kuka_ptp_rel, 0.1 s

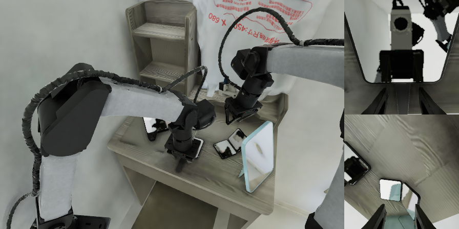R joints 20 107 87 -64 -8 -9, 344 -162 102, 4 17 -99, 48 -87 -13, 41. L joints -52 118 83 -53 0 -32, 238 7 13, 2 -2 -100, -34 -94 1, 45. Camera -87 -4 555, 70 9 -71, 8 -100 -4

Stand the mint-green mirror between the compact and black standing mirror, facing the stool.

R: GRIP(39.8)
L: PTP_REL {A1 -0.29, A2 -1.03, A3 0.93, A4 -1.45, A5 0.01, A6 0.09}
L: GRIP(45.6)
